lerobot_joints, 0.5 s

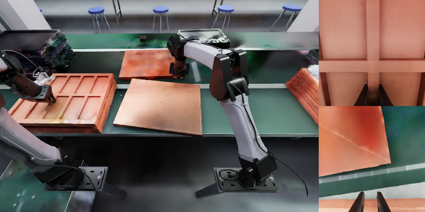R joints 25 144 133 -59 14 30, 529 -107 51, 38 -8 -92, -14 -99 2, 20. L joints 37 100 76 -53 10 36, 308 510 92, 26 0 -97, -1 -100 0, 15. Camera -86 -5 551, 62 2 -79, 1 -100 -1
{"right_j1.pos": 24.9, "right_j2.pos": 144.2, "right_j3.pos": 132.5, "right_j4.pos": -58.8, "right_j5.pos": 13.8, "right_j6.pos": 30.2, "right_grip.pos": 22, "left_j1.pos": 36.6, "left_j2.pos": 100.2, "left_j3.pos": 75.9, "left_j4.pos": -52.9, "left_j5.pos": 9.8, "left_j6.pos": 36.2, "left_grip.pos": 16}

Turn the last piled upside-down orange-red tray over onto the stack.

{"right_j1.pos": 25.8, "right_j2.pos": 141.5, "right_j3.pos": 119.0, "right_j4.pos": -47.1, "right_j5.pos": 13.7, "right_j6.pos": 30.7, "right_grip.pos": 21, "left_j1.pos": 36.8, "left_j2.pos": 100.8, "left_j3.pos": 73.3, "left_j4.pos": -50.0, "left_j5.pos": 9.7, "left_j6.pos": 35.7, "left_grip.pos": 0}
